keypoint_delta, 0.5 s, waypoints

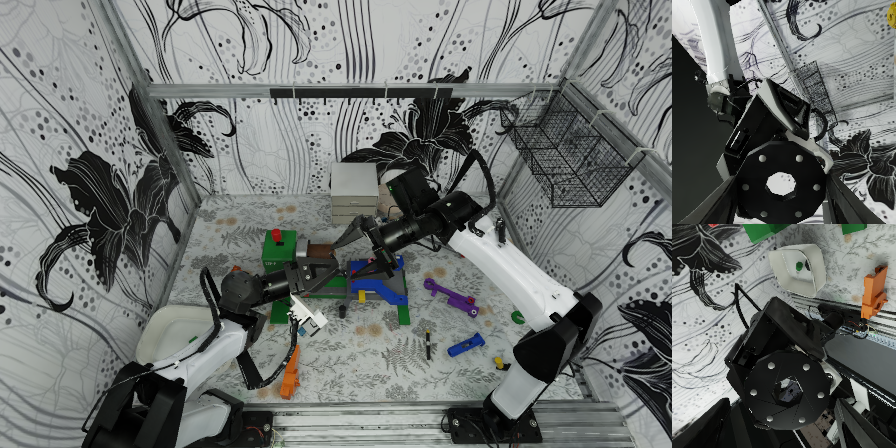R 23 548 365, -86 46 -23, 51 74 -43, 78. L -5 566 359, 95 -21 22, 10 89 44, 62. Camera 884, 0 77 64, 100 0 0

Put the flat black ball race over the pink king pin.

R493509500502506500497496500 L500500500499487493502513506
